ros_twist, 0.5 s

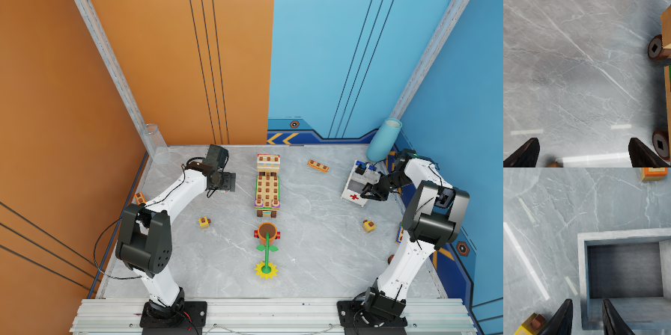R 401 -383 83, 22 40 -89, 85 -52 -3, 29. L 413 184 136, 51 -4 -86, -7 -100 1, 85. Camera -135 58 871, 65 1 -76, 0 -100 -1

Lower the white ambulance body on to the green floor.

right_twist: {linear: {x: 0.000, y: -0.001, z: 0.000}, angular: {x: -0.01, y: 0.00, z: 0.00}}
right_gripper: {position: 0.030}
left_twist: {linear: {x: 0.000, y: 0.000, z: 0.000}, angular: {x: 0.00, y: 0.00, z: 0.00}}
left_gripper: {position: 0.084}
